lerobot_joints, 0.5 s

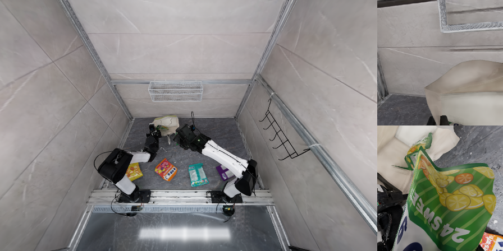R joints 51 87 85 -43 8 76, 287 11 273, 55 45 -70, -28 -70 -66, 56. L joints -25 97 36 66 -36 7, 435 216 231, 98 20 8, 21 -98 -6, 3. Camera -118 -56 906, 64 0 -77, 0 -100 0
{"right_j1.pos": 51.3, "right_j2.pos": 87.3, "right_j3.pos": 84.7, "right_j4.pos": -42.6, "right_j5.pos": 8.4, "right_j6.pos": 76.5, "right_grip.pos": 61, "left_j1.pos": -24.5, "left_j2.pos": 96.8, "left_j3.pos": 35.6, "left_j4.pos": 66.1, "left_j5.pos": -36.2, "left_j6.pos": 7.1, "left_grip.pos": 3}

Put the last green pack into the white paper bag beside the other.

{"right_j1.pos": 50.7, "right_j2.pos": 87.6, "right_j3.pos": 84.1, "right_j4.pos": -32.4, "right_j5.pos": 0.1, "right_j6.pos": 74.5, "right_grip.pos": 55, "left_j1.pos": -24.5, "left_j2.pos": 96.8, "left_j3.pos": 35.6, "left_j4.pos": 66.1, "left_j5.pos": -36.2, "left_j6.pos": 7.1, "left_grip.pos": 0}
